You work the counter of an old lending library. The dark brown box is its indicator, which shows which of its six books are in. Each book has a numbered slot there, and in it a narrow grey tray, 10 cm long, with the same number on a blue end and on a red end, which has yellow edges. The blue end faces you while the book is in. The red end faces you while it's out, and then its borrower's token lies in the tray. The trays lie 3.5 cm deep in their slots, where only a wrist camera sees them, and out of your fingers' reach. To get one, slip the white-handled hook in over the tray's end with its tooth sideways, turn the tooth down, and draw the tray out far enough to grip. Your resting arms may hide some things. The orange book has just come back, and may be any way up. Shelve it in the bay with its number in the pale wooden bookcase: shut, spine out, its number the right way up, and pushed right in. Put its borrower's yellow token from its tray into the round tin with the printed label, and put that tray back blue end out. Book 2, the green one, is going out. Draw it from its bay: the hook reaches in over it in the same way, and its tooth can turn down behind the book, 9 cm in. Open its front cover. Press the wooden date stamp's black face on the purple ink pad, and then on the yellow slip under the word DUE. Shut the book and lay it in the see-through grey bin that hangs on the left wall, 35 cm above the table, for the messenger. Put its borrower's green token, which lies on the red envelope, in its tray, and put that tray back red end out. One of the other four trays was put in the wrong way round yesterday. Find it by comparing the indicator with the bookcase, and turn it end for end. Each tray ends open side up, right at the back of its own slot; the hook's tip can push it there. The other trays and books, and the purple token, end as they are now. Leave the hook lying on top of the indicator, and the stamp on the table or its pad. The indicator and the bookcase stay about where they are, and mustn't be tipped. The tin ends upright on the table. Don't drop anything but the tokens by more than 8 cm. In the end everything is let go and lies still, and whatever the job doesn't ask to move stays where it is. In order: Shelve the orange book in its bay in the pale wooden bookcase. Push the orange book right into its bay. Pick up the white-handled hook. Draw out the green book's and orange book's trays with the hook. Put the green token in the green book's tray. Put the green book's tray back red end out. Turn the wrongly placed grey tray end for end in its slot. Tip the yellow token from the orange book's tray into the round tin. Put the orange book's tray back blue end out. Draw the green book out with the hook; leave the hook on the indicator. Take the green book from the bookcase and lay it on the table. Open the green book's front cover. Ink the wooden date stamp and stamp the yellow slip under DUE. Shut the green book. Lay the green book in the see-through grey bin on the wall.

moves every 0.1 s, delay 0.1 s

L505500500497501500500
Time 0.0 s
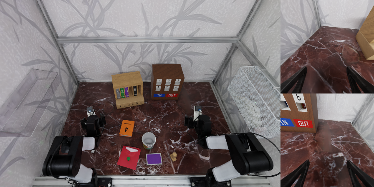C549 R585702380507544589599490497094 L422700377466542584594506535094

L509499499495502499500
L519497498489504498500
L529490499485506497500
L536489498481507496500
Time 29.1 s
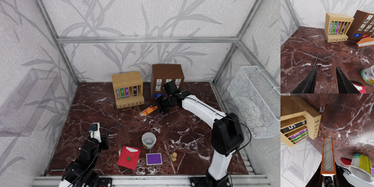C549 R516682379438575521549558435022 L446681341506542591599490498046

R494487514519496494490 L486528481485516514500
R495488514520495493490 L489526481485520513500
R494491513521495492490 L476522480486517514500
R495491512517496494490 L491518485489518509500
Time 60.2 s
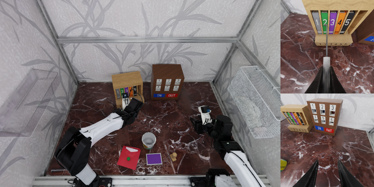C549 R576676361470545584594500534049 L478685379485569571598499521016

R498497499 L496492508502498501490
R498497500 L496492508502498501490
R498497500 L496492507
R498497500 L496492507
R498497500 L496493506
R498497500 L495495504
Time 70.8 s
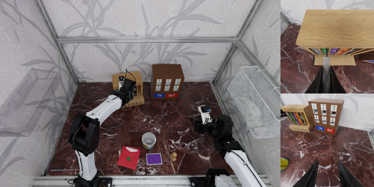C549 R575676361469546583594501535049 L471679407486569571598498521016

L501502499504501484490
L500502496504501479490
L501500494504501476490
L502501493504501474490
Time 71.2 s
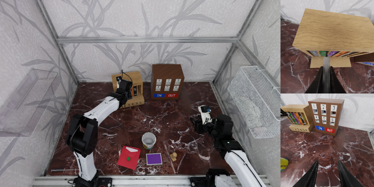C549 R575676361469546583594501535049 L471680408497566575596481520016

L504501493504501473490
L504501493504501473490
L504502493503501473490
L504502492503501473490
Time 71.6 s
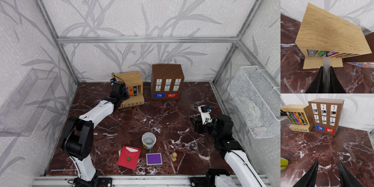C549 R575676361469546583594501535049 L471680408511561579590460518016

L504502492503501473490
L504503492503501473490
L504503492502502473490
L504503491502502473490
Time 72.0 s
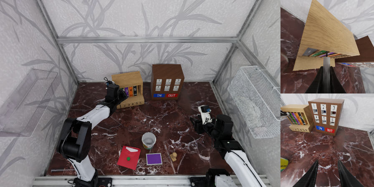C549 R575676361469546583594501535049 L471680409527549583575435514016

L504503491502502473490
L504504491502502473490
L504504491502502473490
L505505488501502476490
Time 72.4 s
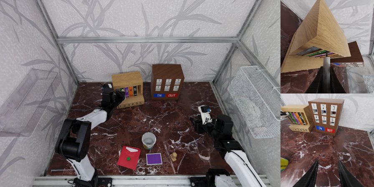C549 R575676361469546583594501535049 L471680408538537585557418510016

L506505486501502478490
L508507480500502484490
L509508476499502489490
L508508478498502493490
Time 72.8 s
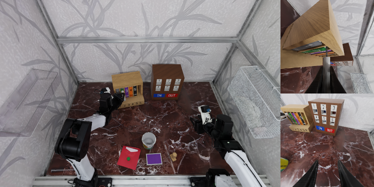C549 R575676361469546583594501535049 L471680405543526586543410506016

L508507477496502495490
L508507477495502497490
L509507477495502498490
L509507478495502498490
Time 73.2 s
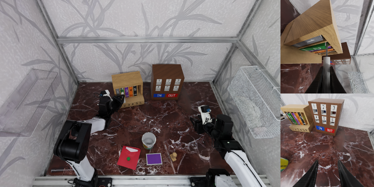C549 R575676361469546583594501535049 L471680402544524587540409505016

L508507481496502498490
L507506481496502499490
L507506481496502499490
L507505480496502499490
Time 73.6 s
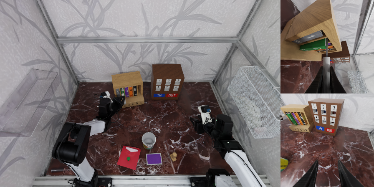C549 R575676361469546583594501535049 L472680399544524586540408506016

L507505483496501499490
L506505486496501499490
L505505488496501499490
L504505489496501499490
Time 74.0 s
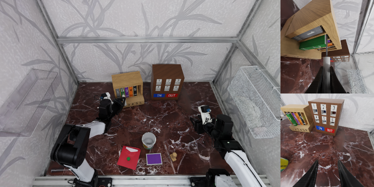C549 R575676361469546583594501535049 L473680397545525586539408506016

L504505489496501499490
L504505489496501499490
L504505489496501499490
L504505489496501499490
L504506491497501500490
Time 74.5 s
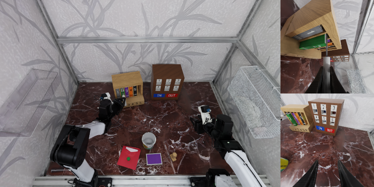C549 R575676361469546583594501535049 L473680396545525586539408506016

L502506494
L501506497
L501506498
L501506498
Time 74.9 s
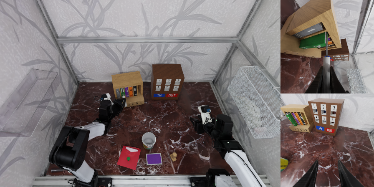C549 R575676361469546583594501535049 L474680395545525586539408507016

L501506498
L501506498
L501506498
L501506498
L500506498
L500505498
L500505498
L500505498
L500505498
L500505498
L500505498
L500505498
L501505499
L501505499
L501503501498501502490
L501501503498501504490
L502498506497500510490
L503495510496500515490
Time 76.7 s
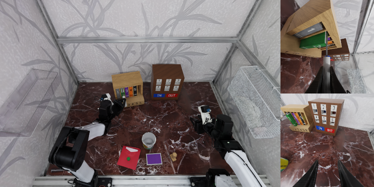C549 R575676361469546583594501535049 L474680395545527585541409507016

L502494511496500521490
L500494510496499524490
L498493508497499527490
L497492507497499528490
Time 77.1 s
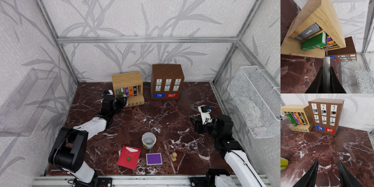C549 R575676361469546583594501535049 L475679397538541583558420513016

L497491507498499529490
L496490508498499529490
L496490509499499529490
L496489511500499529490
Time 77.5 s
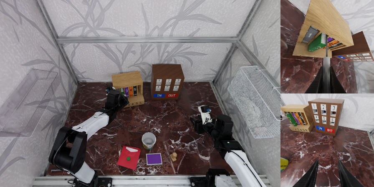C549 R575676361469546583594501535049 L475679397527554580575437517016

L497489512500499529490
L498489513500499529490
L498489513500499529490
L498489513501499529490
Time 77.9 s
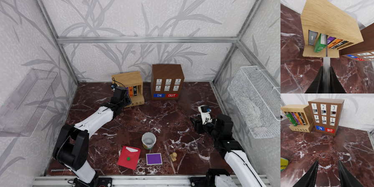C549 R575676361469546583594501535049 L475679397508565576591464521016

L498489512501499528490
L498488512500499528490
L498487512500499527490
L499487512501499526490
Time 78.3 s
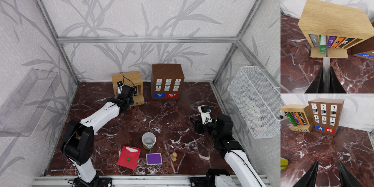C549 R575676361469546583594501535049 L475679397492569572597488522016

L499487512502499521490
L499487512503499517490
L500487512504499511490
L500487512505499506490
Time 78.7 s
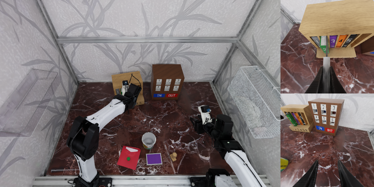C549 R575676361469546583594501535049 L474679397478569569597509521016

L502487508506499503490
L503486504506499501490
L506486493506499499490
L508486483506499498490
